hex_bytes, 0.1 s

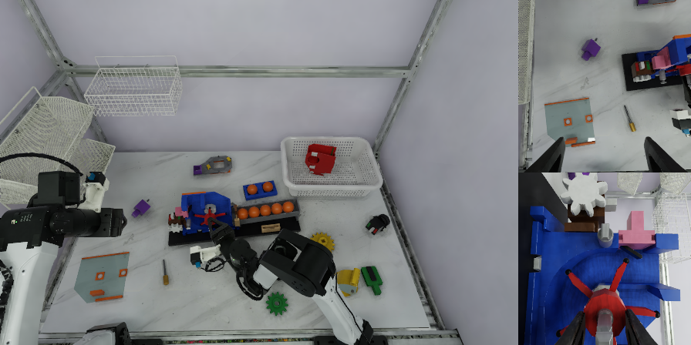R -140 801 462, -60 3 80, -4 -100 1, 36. L -370 623 363, 0 86 51, 100 0 1, 71. Camera 891, 1 76 65, 100 -1 0

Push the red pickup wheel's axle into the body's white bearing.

8007FF805800800800FFF8008008008008008003DB
